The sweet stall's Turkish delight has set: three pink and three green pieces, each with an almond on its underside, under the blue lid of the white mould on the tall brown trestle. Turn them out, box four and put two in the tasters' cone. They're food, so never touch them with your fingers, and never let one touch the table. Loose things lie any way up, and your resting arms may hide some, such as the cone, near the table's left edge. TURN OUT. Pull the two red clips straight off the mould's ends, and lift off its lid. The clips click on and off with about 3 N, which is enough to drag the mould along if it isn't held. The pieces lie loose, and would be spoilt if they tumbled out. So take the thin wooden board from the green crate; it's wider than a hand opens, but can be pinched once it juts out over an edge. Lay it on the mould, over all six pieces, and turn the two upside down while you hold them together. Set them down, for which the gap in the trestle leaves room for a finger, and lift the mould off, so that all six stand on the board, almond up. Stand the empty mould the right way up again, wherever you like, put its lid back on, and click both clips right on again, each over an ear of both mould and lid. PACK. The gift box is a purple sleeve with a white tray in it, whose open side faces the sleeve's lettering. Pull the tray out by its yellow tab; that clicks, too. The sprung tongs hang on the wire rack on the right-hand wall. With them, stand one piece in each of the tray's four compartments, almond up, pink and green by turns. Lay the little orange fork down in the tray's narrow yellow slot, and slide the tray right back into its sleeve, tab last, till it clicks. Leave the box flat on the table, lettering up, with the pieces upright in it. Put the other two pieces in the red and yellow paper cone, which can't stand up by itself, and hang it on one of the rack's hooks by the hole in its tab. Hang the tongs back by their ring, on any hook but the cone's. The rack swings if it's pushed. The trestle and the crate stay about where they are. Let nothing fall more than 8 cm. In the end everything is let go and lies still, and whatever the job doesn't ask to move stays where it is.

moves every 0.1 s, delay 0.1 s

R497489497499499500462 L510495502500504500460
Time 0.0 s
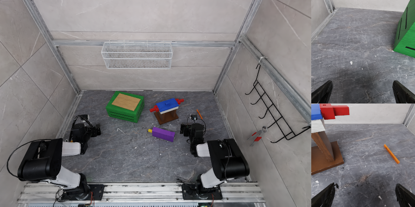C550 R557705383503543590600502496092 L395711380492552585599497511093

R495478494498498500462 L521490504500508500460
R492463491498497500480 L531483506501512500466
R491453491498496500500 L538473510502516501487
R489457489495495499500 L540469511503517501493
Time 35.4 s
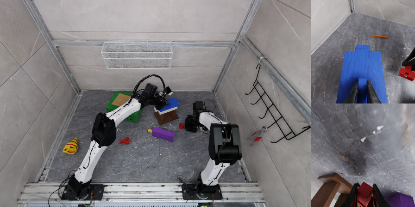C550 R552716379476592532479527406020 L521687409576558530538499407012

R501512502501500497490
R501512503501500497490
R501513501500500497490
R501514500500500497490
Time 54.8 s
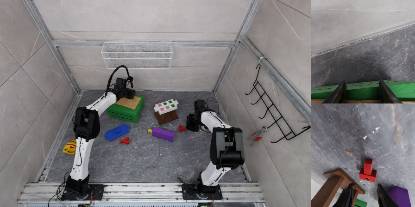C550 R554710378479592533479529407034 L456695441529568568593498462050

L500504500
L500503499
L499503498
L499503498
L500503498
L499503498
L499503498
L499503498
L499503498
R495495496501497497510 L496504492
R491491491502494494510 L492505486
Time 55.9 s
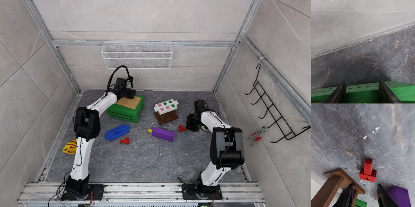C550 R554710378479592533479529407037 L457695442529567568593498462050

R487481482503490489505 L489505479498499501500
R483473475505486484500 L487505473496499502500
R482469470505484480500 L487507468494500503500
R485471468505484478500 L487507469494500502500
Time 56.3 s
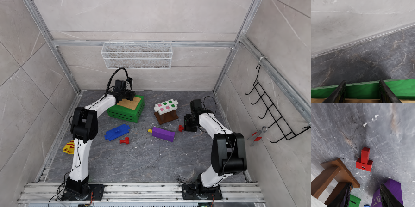C550 R548703374483592536491535407044 L456695439530564571592499462050

R488475467504485476500 L487508469494499502500
R491477467503485475500 L486509469494499502500
R492477468503486474500 L485509469494499502500
R493475470504486474500 L485510469494499502500
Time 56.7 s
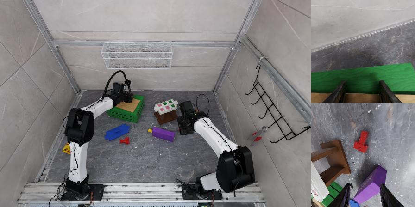C550 R540693365493591540515541410044 L454695433530564571592499462050

R493473476506486474500 L484511469494499502500
R492470482508486475500 L484511469494499502500
R491471487509486475500 L484512468493499502500
R491473489509487475500 L483513468493499503500
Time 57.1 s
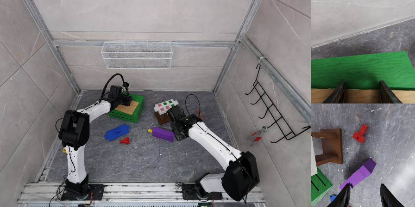C550 R533687356504590544540539417044 L452694426531563571592499462050

R490476494509487475500 L486513474493499503500
R489480498509487475500 L488513480493499503500
R487485503509486474500 L491513485493499502500
R486488505509486474500 L491513486493499502500
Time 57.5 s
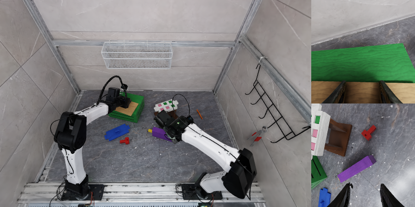C550 R525681353513585552560535428044 L450694423531563571592499461050

R484488509510485474500 L491502486493499502500
R482488511511485474500 L491490485493499503500
R480488513511485474500 L492477486493499502500
R479488513511484474500 L493464490495499502500
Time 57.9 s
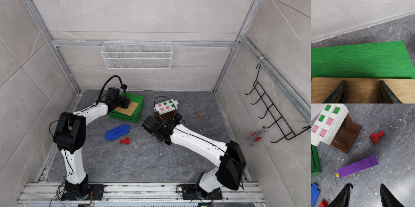C550 R517680354521578559577524441044 L449694421530566569592498461050

R481488513511485477500 L495449495
R483487512511487479500 L496434499
R484487512510488481500 L497426501505499499500
R479487514511487480500 L497438500506499498500
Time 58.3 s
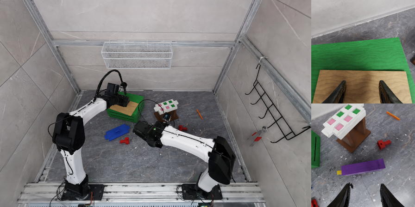C550 R510680356525570567589511455044 L449688419529572563592498461050

R475488514511485478500 L496455499505499498500
R469489515512484477500 L496472498504499499500
R466489516512483477500 L497476500504499499500
R462490519513483477500 L498473503506499498500
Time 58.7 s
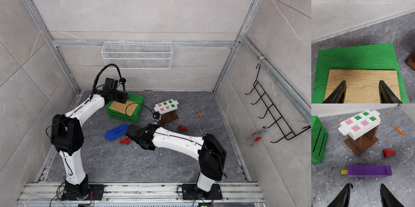C550 R502680358525562574595497470044 L448681418528572563592498461050

R460491520513483477500 L498472505507499498500
R456492522513483477500 L499472505508499498500
R454493523513483478500 L499475504507499498500
R464490519512488483500 L500482503505499498500
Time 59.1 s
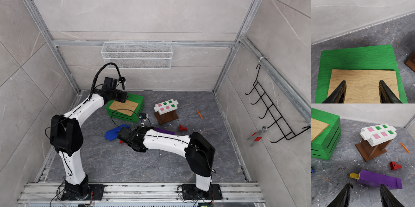C550 R490682363522553582597478487044 L448677418529571564592498462050

R463491519511489484500 L500491504503499499500
R460491519511489485500 L500499504
R461492518511490486500 L500503502
R459496518511490486500 L500504502
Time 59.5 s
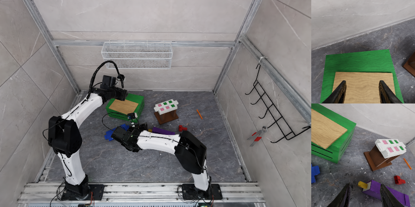C550 R479683368518545587593464499044 L448673418529568567592498462050

R457496519511489486500 L500504502
R456495520511490487500 L500504501
R455495521510490487500 L500505501
R454494522510490487500 L500505501
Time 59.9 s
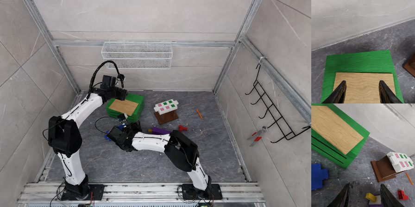C550 R467687373513539591587451509044 L448673419529568568592499462050

R456494521510491488500 L500505501
R457495521510491487500 L500505500
R457496521510491488500 L501505500
R459496519509491489500 L500505500
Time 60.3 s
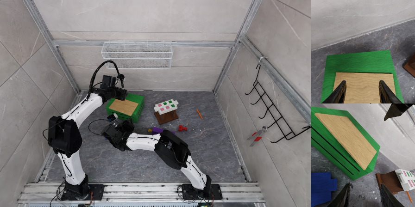C550 R454689379506533594577439516044 L448673419529568568593498462050

R469495514507493493500 L501505500
R472494512506494494500 L500504500
R474494511505495496500 L500504500
R474495511505495497500 L500504500
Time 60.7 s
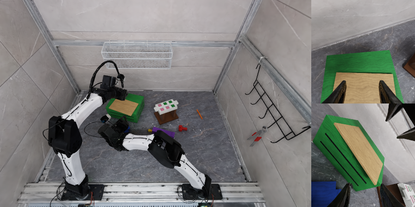C550 R445690382502528596569430519044 L448673419529568568593498462050

R478498509504495497500 L500503500
R481499507504496498500
R483498507504497499500
R484496507504497500500
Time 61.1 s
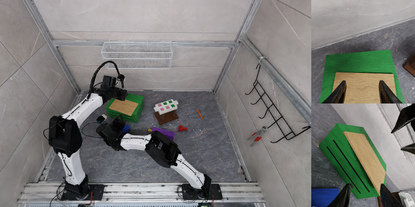C550 R440691384499527596563426521044 L448674419529568567593498462050

R485496507503498500500
R485496507503498501500
R487497507503498501500
R491498505503499501500
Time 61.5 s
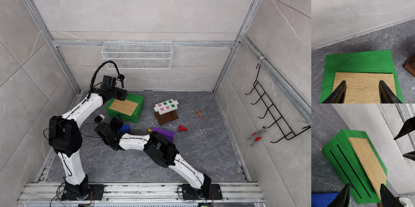C550 R436691385496525597561424522044 L448674419529568567593498462050

R494498504502500502500
R494497504502500503500
R495496504502500504500
R495497504502501504500
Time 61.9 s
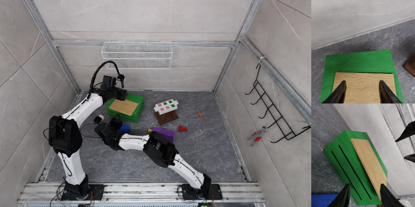C550 R436691385495525597559423523044 L448674419529568567593498462050

R496497503502501503500
R498498502
hold
hold
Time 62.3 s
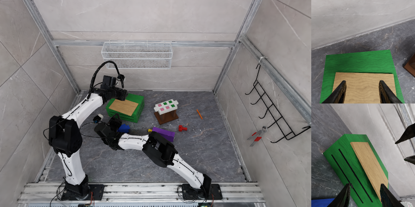C550 R434691386495524597561424522044 L448674419529568567593498462050

hold
hold
hold
L502510501498501501500
L504520503497501501500
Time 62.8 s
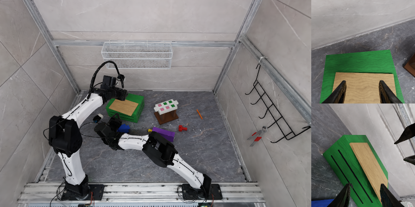C550 R434691386495523597562424522044 L448674419529568567593498462050

L504527504496501501500
L505526504496501501500
L504522503496501501500
L504517502497501501500
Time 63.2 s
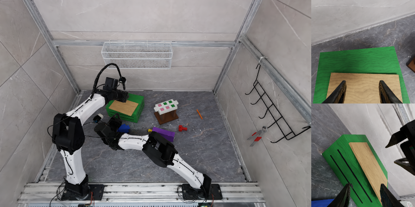C550 R435691386495523597562424521044 L448681420528572564593498462050

L504513501
L504509501499501501500
L505507501
L505509501499501501500
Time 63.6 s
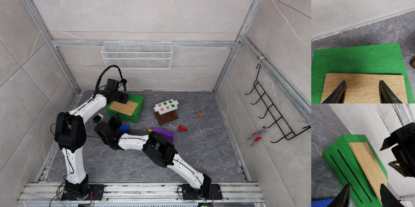C550 R435691386495523597562424521044 L448686421527574562593497462050

L504510502
L503509501498501501500
L503504501
L503500501
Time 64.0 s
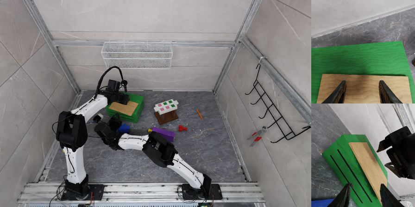C550 R435691386495523597562424521044 L448689421527575560593497462050

L504497500
L504495500
L504495500
L502496500
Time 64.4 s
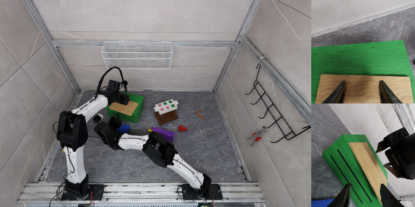C550 R435691386495523597562424521044 L449690421527575560593497462050

L502498499
L501501498
L501501498
hold
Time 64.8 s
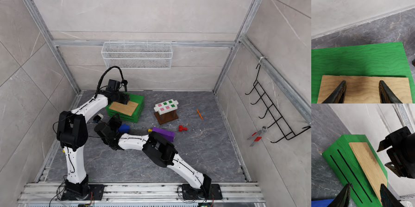C550 R435691386495523597562424521044 L449689422527575561593497462050

hold
hold
hold
L505505506501501500500
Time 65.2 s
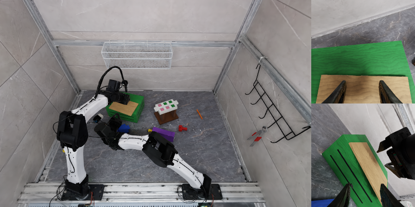C550 R435691386495523597562424521044 L449689421527575560592498462050

L509509511
L510512512501502500500
L509512513
L506509512
L505504513
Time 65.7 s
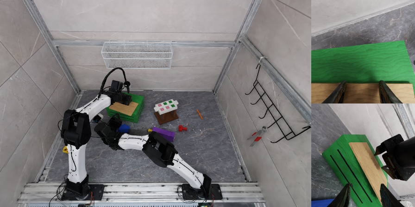C550 R435691386495523597562424521044 L451694423527577558592498460050

L503501510503500498500
L503503509
L503503509
L503505510
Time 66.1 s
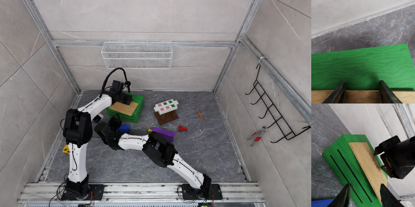C550 R435691386495523597562424521044 L452695426527576559592498460050

L503506510
L503506508
L502505506
L502505504
